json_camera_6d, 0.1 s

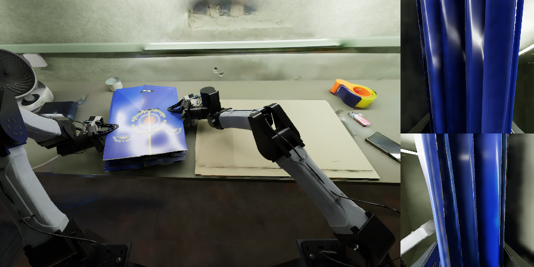R -121 -82 751, -97 4 22, 20 61 77, 61. L -323 -5 675, 88 -31 36, 8 -64 -76, 60. Camera 554, -5 -66 -75
{"right": {"position": [-0.121, -0.082, 0.751], "rotation": [0.102, -0.792, 0.602, 0.200, 0.609, 0.767], "gripper": 0.061}, "left": {"position": [-0.323, -0.005, 0.675], "rotation": [-0.469, -0.698, 0.541, 0.083, -0.644, -0.760], "gripper": 0.060}}

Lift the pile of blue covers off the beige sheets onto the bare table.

{"right": {"position": [-0.121, -0.082, 0.751], "rotation": [0.102, -0.791, 0.604, 0.200, 0.611, 0.766], "gripper": 0.057}, "left": {"position": [-0.323, -0.010, 0.669], "rotation": [-0.472, -0.702, 0.533, 0.057, -0.628, -0.777], "gripper": 0.058}}
